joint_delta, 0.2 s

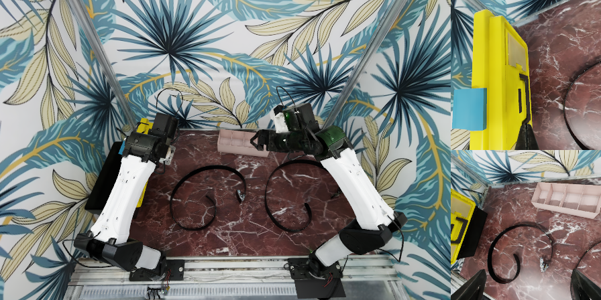R joints 31 92 117 -69 -4 26, 341 -85 366, 56 45 -70, 24 -89 -38, 89. L joints -16 84 104 -79 -30 4, 330 298 325, 56 36 -75, -6 -88 -47, 0. Camera -103 68 891, 61 -3 -79, -1 -100 2

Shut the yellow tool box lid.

R500500500500500500501 L494496391576425491500
